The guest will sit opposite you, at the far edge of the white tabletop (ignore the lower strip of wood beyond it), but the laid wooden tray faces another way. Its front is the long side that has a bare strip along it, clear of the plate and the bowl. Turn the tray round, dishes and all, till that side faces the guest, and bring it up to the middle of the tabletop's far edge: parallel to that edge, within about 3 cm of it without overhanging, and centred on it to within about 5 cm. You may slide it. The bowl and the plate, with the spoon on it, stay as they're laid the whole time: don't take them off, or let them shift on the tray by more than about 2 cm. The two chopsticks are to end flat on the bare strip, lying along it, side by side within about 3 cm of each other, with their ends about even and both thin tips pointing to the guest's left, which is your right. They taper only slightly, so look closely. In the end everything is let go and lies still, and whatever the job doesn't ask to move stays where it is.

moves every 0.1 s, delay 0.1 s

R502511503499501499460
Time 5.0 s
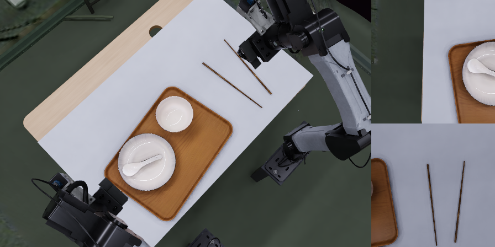C575 R543715361465588532570502571092 L448717261467589531568499573092

R503521506498501497460
R507539512497502495472
R510550516496503494489
R513559517495504492495
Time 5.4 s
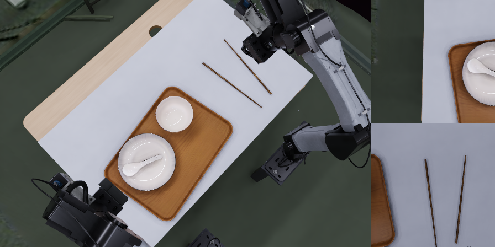C575 R543725363468590529572503570046 L448717261467589531568499573092

R513561518495503491500
R513564520494503490500
R515566520493503490500
R515566520493503490500
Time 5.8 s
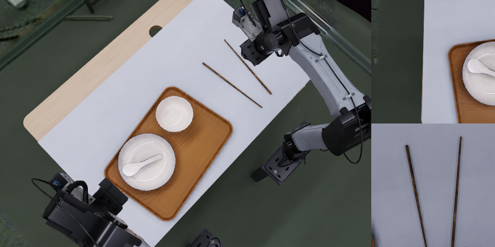C575 R546747369477594523575502566043 L448717261467589531568499573092

R515565519494503490500
R515564518494503490500
R515562517494503490500
R513548514495502492500
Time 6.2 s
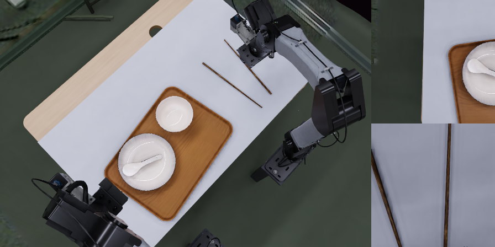C575 R550770376487598516578501562043 L448717261467589531568499573092

R511536511496501493500
R508518508499500496500
R505507505
R504501504
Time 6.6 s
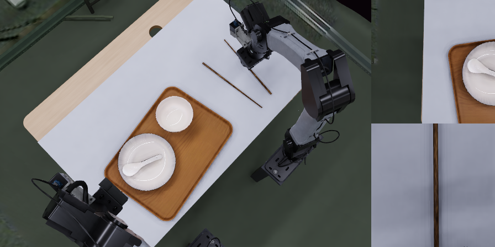C575 R552782378493599511580499560043 L448717261467589531568499573092

R503500504
R503500504
R503500504
R502500503
R501500502
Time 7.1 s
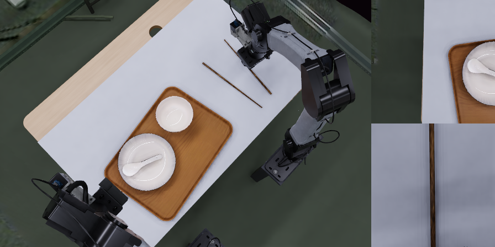C575 R553782379493599512580498561043 L448717261467589531568499573092

hold
hold
hold
R501510499497500499500
R502518497495500498500
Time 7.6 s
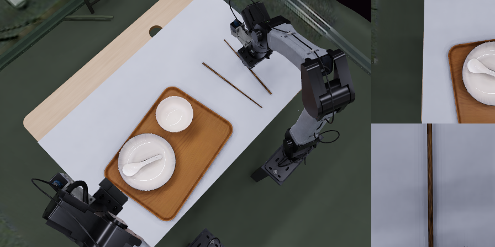C575 R553782379494599512579498561043 L448717261467589531568499573092

R503522495493500497500
R502514496495500498500
R502511496496500498500
R502509497497500499500
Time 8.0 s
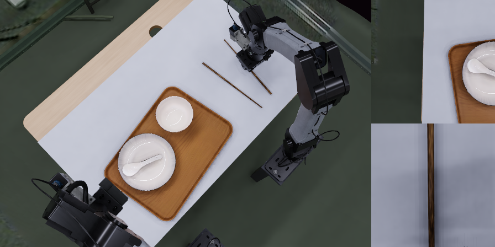C575 R554788378497600505579499561043 L448717261467589531568499573092

R502510496497500499500
R502510496497500499500
R501507496497500499500
R501508495497500499500
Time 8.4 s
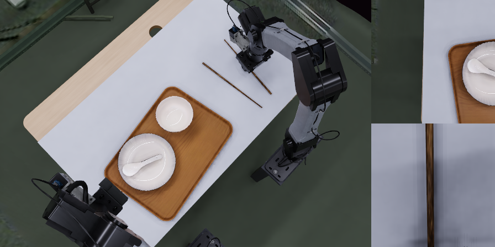C575 R554791377498600503579500561043 L448717261467589531568499573092

R501508495497500499500
R501507495497500499500
R501506495497500499500
R501505496
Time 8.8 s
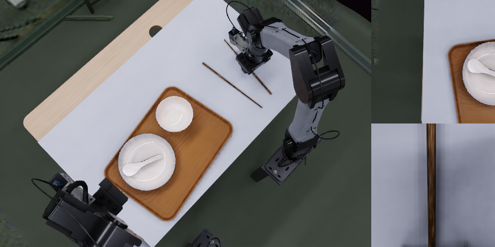C575 R555793377499600500579501561043 L448717261467589531568499573092

R501504496
R501504496
R501504496
R501504496
R501504496
R501504496
R501504496
R501504496
R501504496
R501504496
R501504496
R501504496
R501504496
R501502496
R501500496
R501500496498500499460
R501500497498500499460
R501500497498500499483
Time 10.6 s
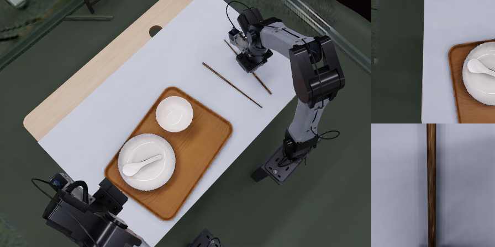C575 R555793377499600500579501561011 L448717261467589531568499573092

R501500497
R500500498
R500500498
R499492500501500501497
R498485502503500501497
R498483503504500502497
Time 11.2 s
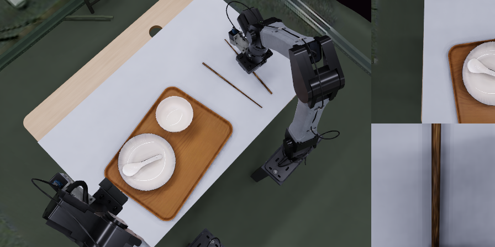C575 R555793377499600500579501561004 L448717261467589531568499573092

R497481505505500502497
R492474497505494502497
R487467488505488502497
R477455474506476502497
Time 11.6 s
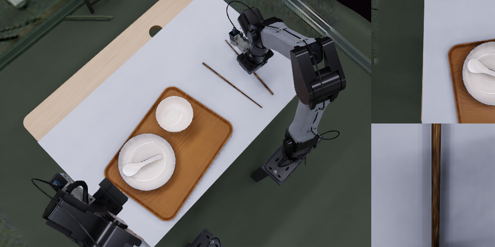C575 R555791375500600499578501562004 L448717261467589531568499573092

R468448461506467503497
R464446451506460503497
R463449447506457503497
R462458442506454503497
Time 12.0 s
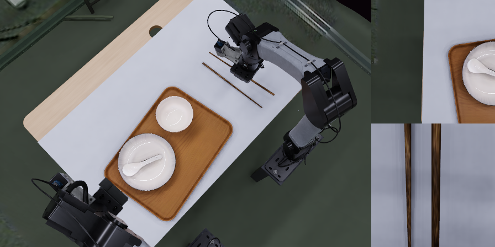C575 R545776362499600502552499585004 L448717261467589531568499573092

R461465440506452503497
R460475437505450504497
R460482435505449504497
R461488434504449504497
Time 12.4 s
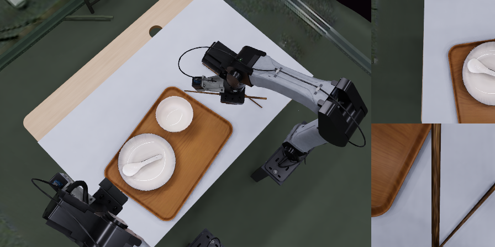C575 R531767341495600504501496600004 L448717261467589531568499573092

R463491432503449504497
R463495433503449504497
R460498434502449505497
R463517445502457505497
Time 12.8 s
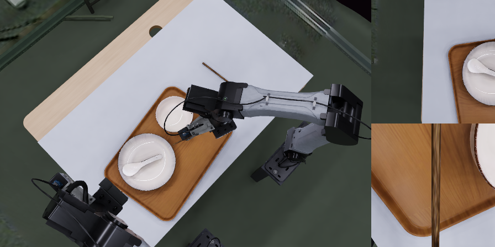C575 R520767317492600502446494584004 L448717261467589531568499573092

R467533455501464506497
R483538472500477503497
R501539485500487498497
R505522493499494498497
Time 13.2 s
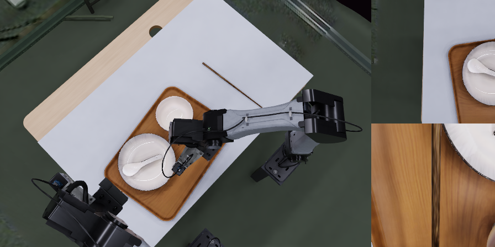C575 R509778305486599501421488561004 L448717261467589531568499573092

R503508493499496499497
R501500493499497501497
R500499493
R500499494
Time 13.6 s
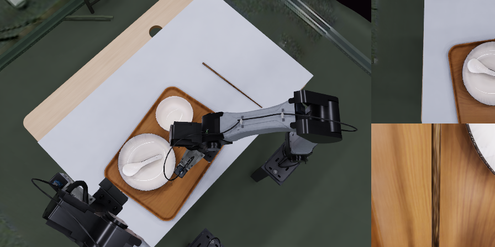C575 R510782305488599501419489558004 L448717261467589531568499573092

R500499494
R500499495
R500498496
R500498497
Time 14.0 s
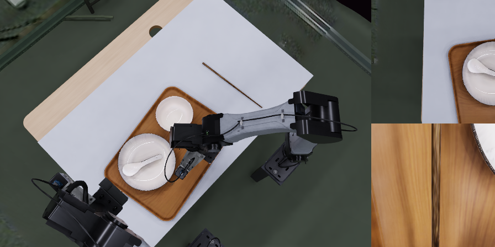C575 R510783304488599501419489557004 L448717261467589531568499573092

R499497498
R499497498
R499497499
R499497499
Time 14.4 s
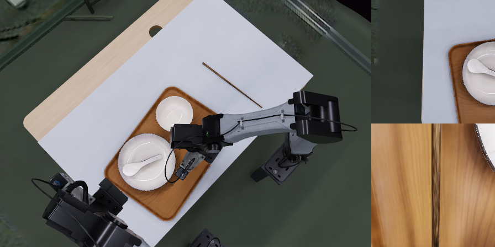C575 R510783303488599501418490557004 L448717261467589531568499573092

R499497499
R499498500
hold
hold
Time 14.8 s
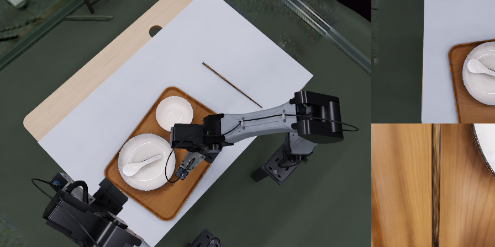C575 R510782303487599500418489557004 L448717261467589531568499573092

hold
R503506498500500497497
R506512495500500494497
R506512495500500494497
R508517497500501492497
R509519500500502491497
R510521500500502490497
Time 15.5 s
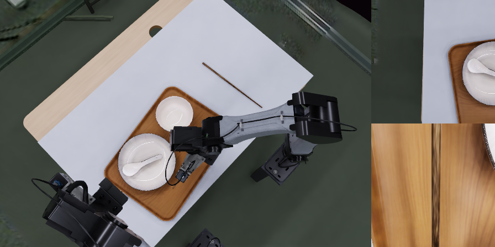C575 R511784302489599500417491555004 L448717261467589531568499573092

R509519500500502491497
R509517500500502492497
R508516500500502492497
R509516500500502492497
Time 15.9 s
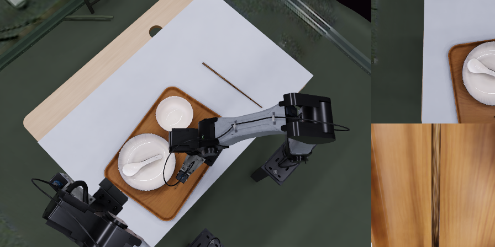C575 R512787302494600500417495555004 L448717261467589531568499573092

R509516500500502492497
R508513500500502493497
R507512500500502494497
R507511500500502494497
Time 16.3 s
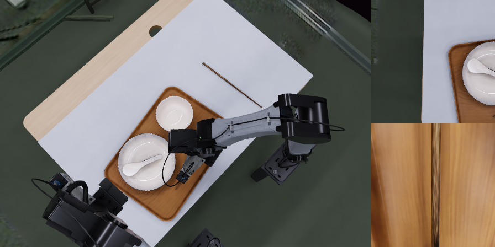C575 R513789302497600500417497555004 L448717261467589531568499573092

R507510500500502494497
R506510500500502495497
R506509500500502495497
R506509500500502495497
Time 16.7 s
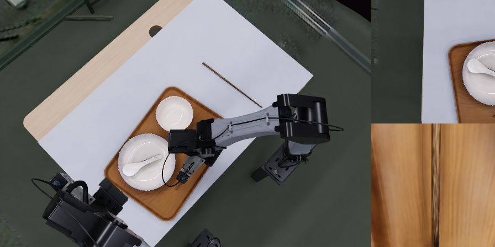C575 R513790302498600500417498556004 L448717261467589531568499573092

R505507500500502496497
R502503500
hold
hold
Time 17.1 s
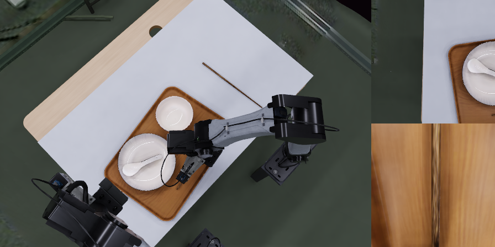C575 R514792302501600500418501557004 L448717261467589531568499573092

hold
hold
hold
R499500500500500500514
R499500500500500500510
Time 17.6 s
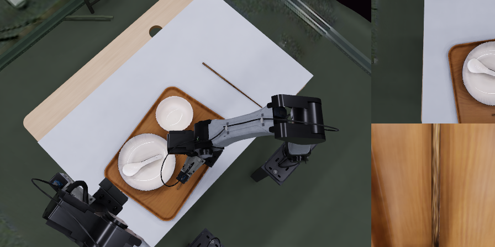C575 R514792302502600500418501557005 L448717261467589531568499573092

R499499500500499501506
R498499500
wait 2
R497494500500500503500
R495489500500500505500
R492480500500500508500
R489472500500500512500
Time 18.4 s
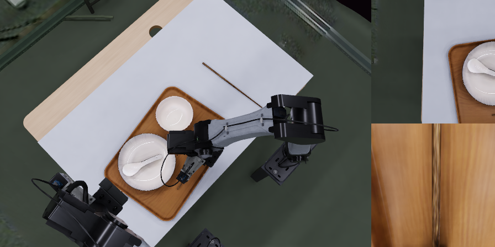C575 R514792302501600500418501557014 L448717261467589531568499573092

R491464506500504510500
R497461513501508506500
R500451529502519503529
R499440544503530504529
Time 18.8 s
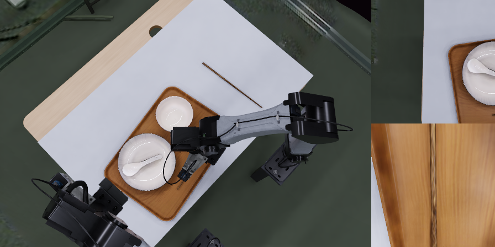C575 R515783303499600500420499560021 L448717261467589531568499573092

R501445560504541504513
R504455570506548504500
R510473577506553501500
R513483579506554499500
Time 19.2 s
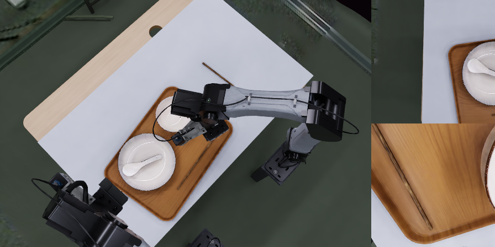C575 R518768321501600500452500588042 L448717261467589531568499573092

R516491580504555496500
R518497579502555494500
R519500579502556494500
R519501579502556495500
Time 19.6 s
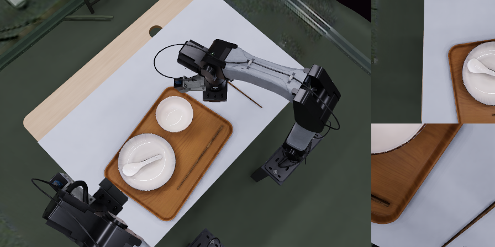C575 R523766346506600498509501600042 L448717261467589531568499573092

R517520569502549496500
R514538558501541497500
R509543534501526497500
R504538519502515498500
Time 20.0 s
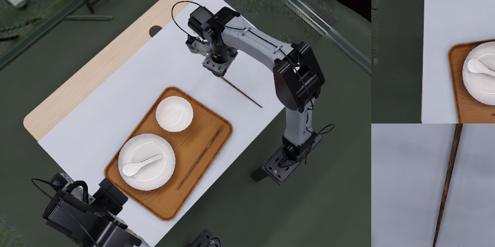C575 R529774367509599493555501583042 L448717261467589531568499573092

R504521509502508499500
R507513502500504497500
R507508501500503497500
R506507501500502498500
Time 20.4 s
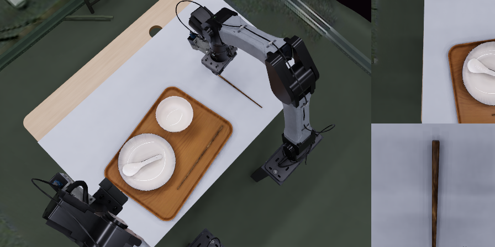C575 R528780370508599493562500578042 L448717261467589531568499573092

R506506502
R506506501
R505505502
R504504502
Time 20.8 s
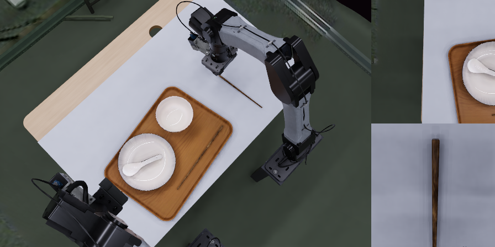C575 R529781370509599493563500578042 L448717261467589531568499573092

R503502502
R502501501
hold
hold
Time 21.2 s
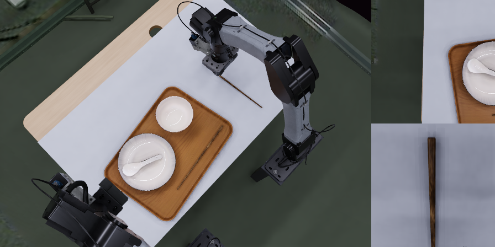C575 R529782370509599492563500577042 L448717261467589531568499573092

hold
R502509499499500497500
R504516498497500496500
R504521496495500495500
R504519495495500496500
R503514497496500497500
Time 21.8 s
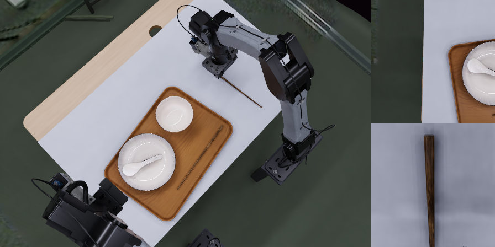C575 R531787369514598489563500577042 L448717261467589531568499573092

R502510497497500498500
R502509498497500498500
R501505498
R501506498
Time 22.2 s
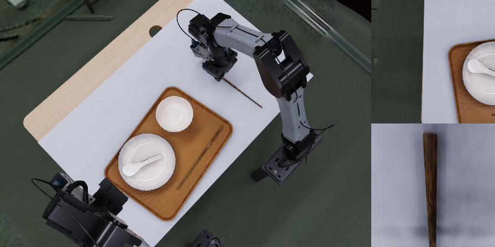C575 R532791368517598485564501577042 L448717261467589531568499573092

R501506498498500499500
R501506498
R501505498
R501503499499500499500
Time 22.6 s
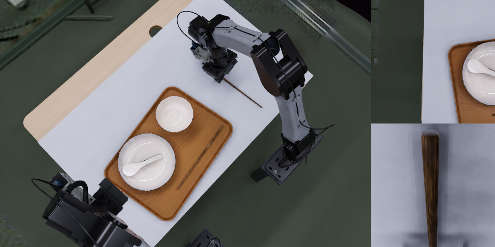C575 R532793368518597484564501577042 L448717261467589531568499573092

R500502499
R500502499
R500502499
R500502499
R500502499
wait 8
R500501500
R500500500
R500500500499499500460
R499500500499499500460
R499500500499500500483
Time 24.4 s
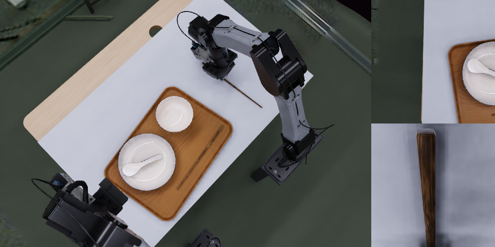C575 R532793368519597484564500577011 L448717261467589531568499573092

R498500500
R498500500
R498500500
R497494502501499502497
R495487504503499504497
R495485504504500504497
R494483505504500505497
R493472500504503505497
R491460495505506506497
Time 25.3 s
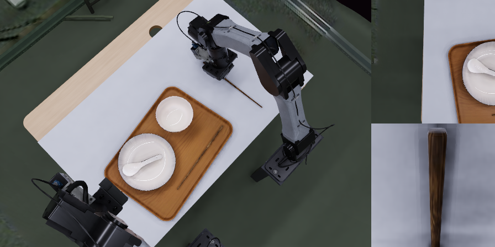C575 R533793368519597483564500577004 L448717261467589531568499573092

R486439485505515508497
R479421479507522511497
R469422464505533513497
R463431451502543514497
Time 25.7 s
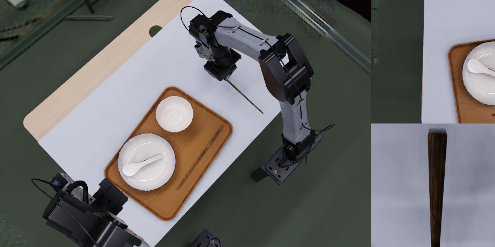C575 R532780361518596480574500567004 L448717261467589531568499573092

R464453438496551513497
R465468430492555513497
R470480424488557513497
R470483423487558514497
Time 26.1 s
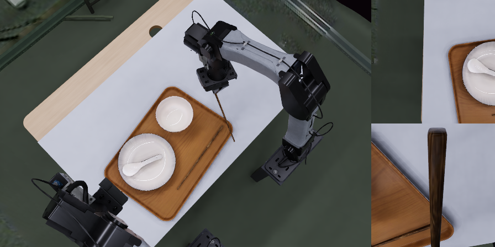C575 R522769343497597476595510529004 L448717261467589531568499573092

R473484423487559515497
R475486423486559515497
R483507434487554505497
R490529446488550495497
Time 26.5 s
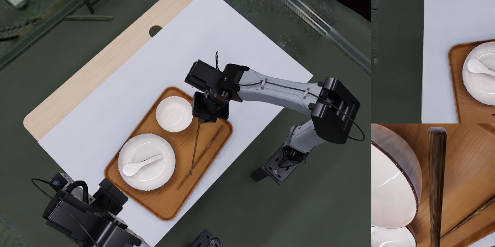C575 R511769320467592479593528478004 L448717261467589531568499573092

R500538469491537487497
R506536489496526485497
R505520501499516491497
R502506502501509497497
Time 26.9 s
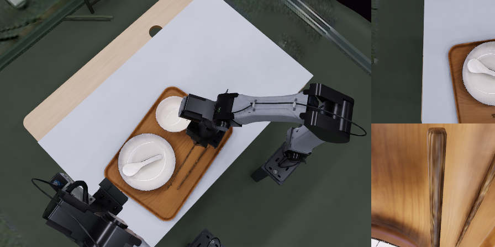C575 R509781308472594480583514447004 L448717261467589531568499573092

R501497501502504501497
R500495500502502502497
R500495499
R500495499
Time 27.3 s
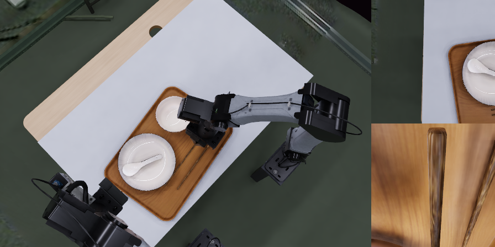C575 R510783309474595482581511442004 L448717261467589531568499573092

R501495499
R500494500
R499494500
R499495500
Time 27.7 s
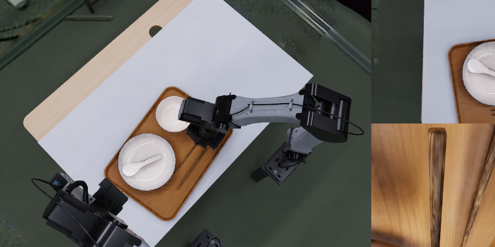C575 R510783309473595483580512442004 L448717261467589531568499573092

R500498500
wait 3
R503509500499500496497
R506518500498500492497
R508525500498500489497
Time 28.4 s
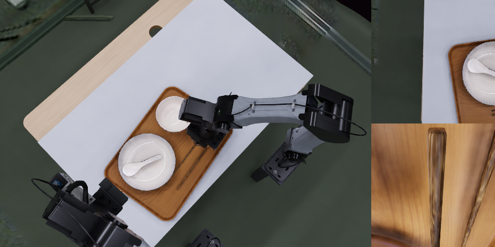C575 R510782309472595483580513442004 L448717261467589531568499573092

R510529500497500487497
R508523500498500489497
R506517500498500492497
R503510501499500495497
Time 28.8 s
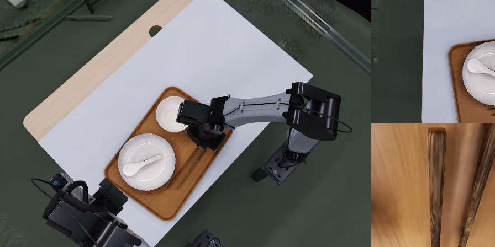C575 R513789308482596481581504442004 L448717261467589531568499573092

R502507501499500496497
R501506501499500497514
R501506501499500497510
R502505501499500497506
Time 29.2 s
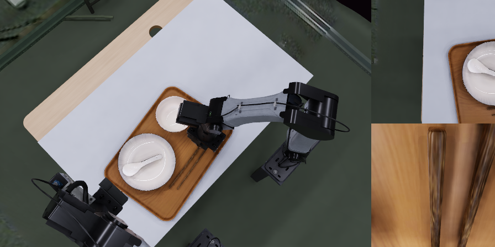C575 R513790308483597481581503442011 L448717261467589531568499573092

R502505501499500497500
R500504501
R498501501
R495494501500499502500
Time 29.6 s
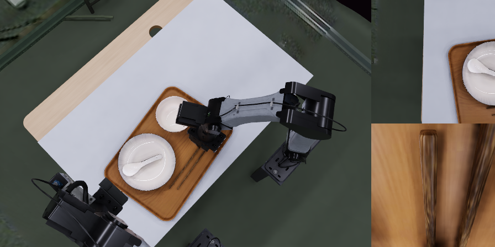C575 R514792308485597480581500442014 L448717261467589531568499573092

R493488502501499505500
R489480503502499508500
R487471503502500512500
R494467510503497510500 L507509501499505499460
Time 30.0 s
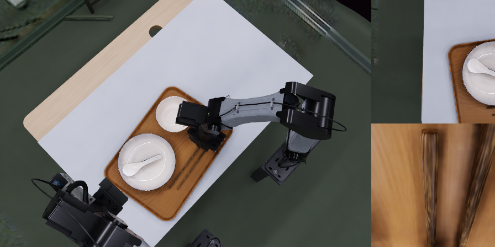C575 R513791308484597481582502442014 L448717261467589531568499573092

R503469517504494506500 L515517501497511497460
R517467530507488501500 L529533503495522495467
R524462540509483500500 L540542505494530495485
R527456548512479501500 L548548507492537495493
